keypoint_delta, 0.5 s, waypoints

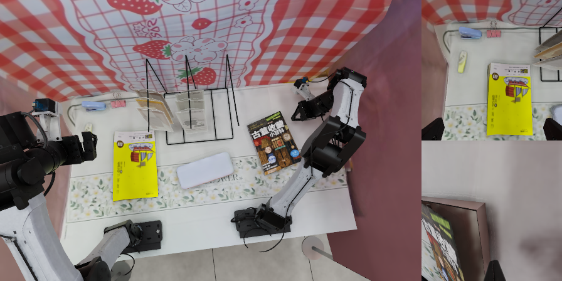R 314 859 281, -45 89 -11, 85 46 26, 0. L -343 598 134, -5 87 48, 100 1 10, 95. Camera 910, 0 98 22, 100 0 0

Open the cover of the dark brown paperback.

R503509498485489488484492487
